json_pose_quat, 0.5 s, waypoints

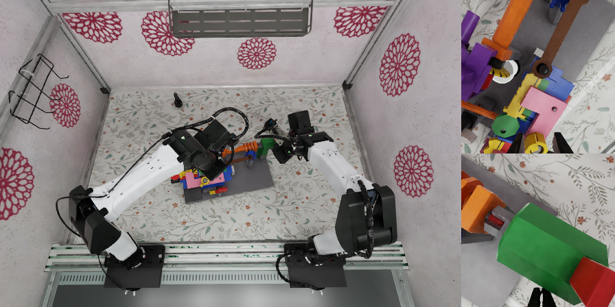R 353 -193 119, 36 32 -88, 67 -75 0, 0. L 261 24 184, 21 -19 -96, -75 -66 -3, 25. Camera -42 -35 905, 44 1 -90, -1 -100 -2
{"right": {"position": [0.353, -0.193, 0.119], "rotation": [0.088, -0.905, -0.346, -0.232], "gripper": 0.000}, "left": {"position": [0.261, 0.024, 0.184], "rotation": [0.044, 0.900, -0.412, 0.136], "gripper": 0.025}}

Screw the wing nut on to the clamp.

{"right": {"rotation": [0.088, -0.905, -0.346, -0.231]}, "left": {"position": [0.256, 0.033, 0.198], "rotation": [0.051, 0.973, -0.183, 0.130], "gripper": 0.046}}
